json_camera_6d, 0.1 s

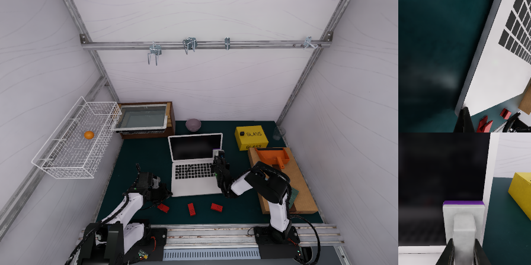R 107 148 952, -5 -59 80, 100 -5 3, 20. L -153 331 864, 56 29 77, 68 -69 -24, 0. Camera 890, 0 -66 -75
{"right": {"position": [0.107, 0.148, 0.952], "rotation": [-0.017, -0.805, -0.593, 0.998, -0.045, 0.033], "gripper": 0.020}, "left": {"position": [-0.153, 0.331, 0.864], "rotation": [-0.463, -0.664, 0.587, 0.683, -0.690, -0.241], "gripper": 0.000}}

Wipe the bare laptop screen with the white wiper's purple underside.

{"right": {"position": [0.070, 0.146, 0.949], "rotation": [0.006, -0.800, -0.600, 0.997, -0.042, 0.065], "gripper": 0.000}, "left": {"position": [-0.161, 0.359, 0.866], "rotation": [-0.480, -0.618, 0.623, 0.703, -0.696, -0.149], "gripper": 0.000}}
